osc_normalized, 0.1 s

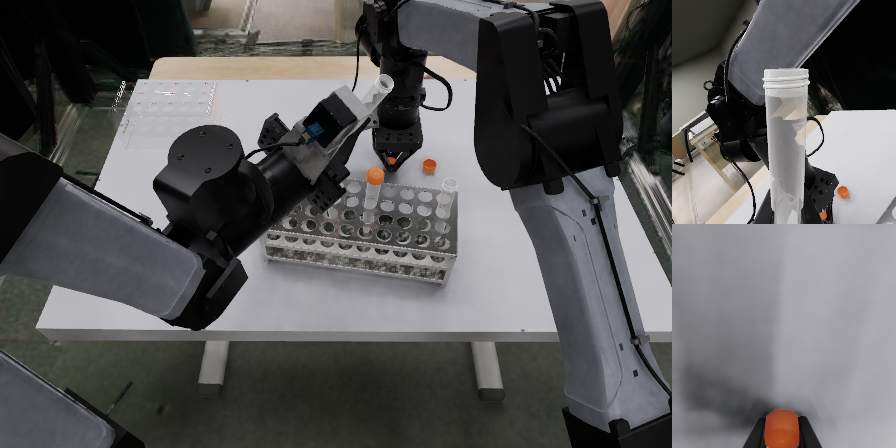R 456 -71 11, -1 -1 -100, 100 -1 -1, 20. L 330 -5 205, 73 -68 8, -58 -67 -47, 14. Camera -56 14 549, 59 0 -81, 0 -100 0

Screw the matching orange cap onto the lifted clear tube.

[0.000, 0.000, 0.000, 0.000, 0.000, 0.000, 0.73, 0.000, 0.000, 0.000, 0.000, 0.000, 0.000, 0.89]
